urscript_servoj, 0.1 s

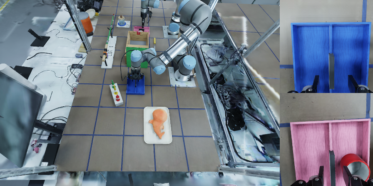R joints 74 -95 133 -130 -89 -194, 399 -345 94, 0 0 -100, 4 100 0, 32. L joints -60 -97 -121 -51 90 -60, 470 489 96, 1 0 -100, 100 1 1, 50. Camera 455 1131 1014, -2 -48 -87, -100 -1 3
servoj([1.2954, -1.6615, 2.3254, -2.2706, -1.5591, -3.3784]) # right
rq_move(159) # right
servoj([-1.0467, -1.6976, -2.1079, -0.8835, 1.5624, -1.0414]) # left
rq_move(105) # left

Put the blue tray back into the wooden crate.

rq_move(158) # right
servoj([-1.0457, -1.6975, -2.1089, -0.8835, 1.5608, -1.0421]) # left
rq_move(112) # left
